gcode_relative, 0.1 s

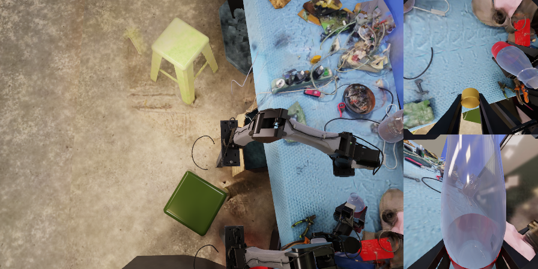R 484 -53 91, 62 78 -8, 67 -48 56, 60. L 404 83 175, 36 -23 -90, -13 -97 20, 30. Camera -133 -22 1290, 1 22 -97, 100 -2 0

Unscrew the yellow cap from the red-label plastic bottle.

T1 G91 G1 X0.0 Y0.0 Z0.0 A0.0 B0.0 C0.0 S53.2
T2 G91 G1 X-0.6 Y2.0 Z-11.6 A0.8 B1.9 C1.6 S23.2
